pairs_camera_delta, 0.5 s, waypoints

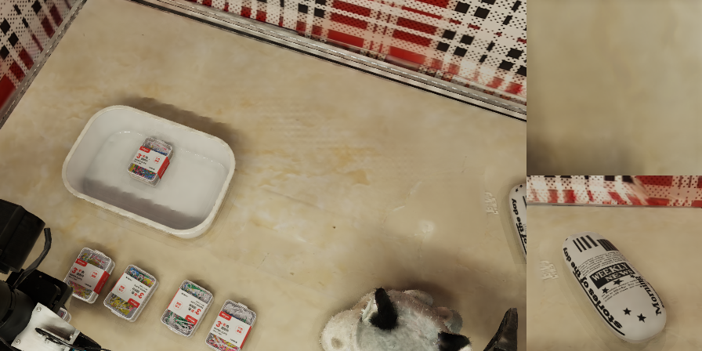R 352 195 651, 39 -73 57, 92 33 -21, 90. L -288 204 701, 8 46 88, -42 82 -39, 69. Camera 787, -1 -41 -91

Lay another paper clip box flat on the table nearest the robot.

R: position x=+0 y=+0 z=+0 | L: position x=-2 y=+26 z=+40 rotation rx=+1.2 ry=-0.8 rz=-0.5 grip=-19
